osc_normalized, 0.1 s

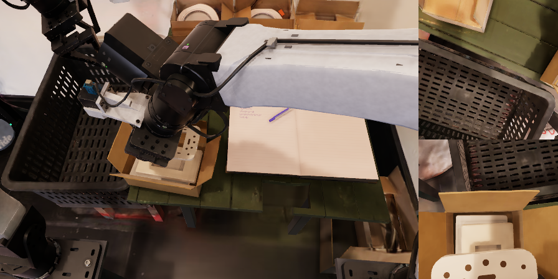R 188 128 127, 15 45 -88, 98 -16 9, 66. L 341 238 196, 12 -31 -94, -92 -39 1, 94. Camera -65 -11 550, 52 7 -85, 8 -100 -4

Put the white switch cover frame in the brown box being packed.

[-0.009, 0.008, -0.003, 0.000, 0.000, 0.000, -0.27, 0.000, 0.000, 0.000, 0.000, 0.000, 0.000, -1.00]
